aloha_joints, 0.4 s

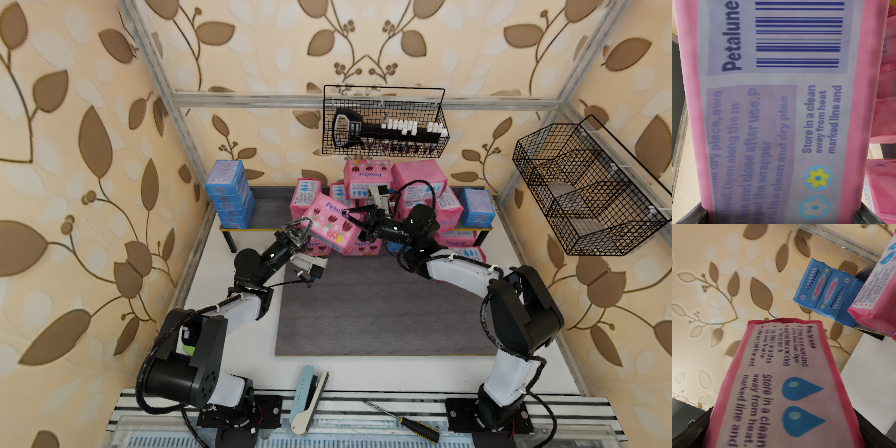R joints 29 106 69 48 -48 75, 382 51 303, 21 97 13, 40 4 -92, 75. L joints -10 83 32 71 34 97, 367 139 299, 67 -69 28, 41 3 -91, 66. Camera -123 69 882, 64 1 -77, 1 -100 0
[-0.183, 1.450, 0.566, 1.232, 0.586, 1.693, 0.71, 0.511, 1.847, 1.202, 0.832, -0.836, 1.311, 0.81]

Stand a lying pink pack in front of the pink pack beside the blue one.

[-0.184, 1.449, 0.559, 1.225, 0.583, 1.697, 0.27, 0.511, 1.849, 1.202, 0.829, -0.835, 1.309, 0.31]
